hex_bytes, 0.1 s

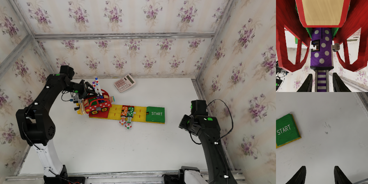R 268 716 368, 5 91 42, 88 16 -45, 50. L -251 676 566, 72 64 26, -33 -2 94, 35. Camera 878, 1 76 65, 100 -1 0

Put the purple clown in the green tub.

8008008008008008007888008008008008008009DB
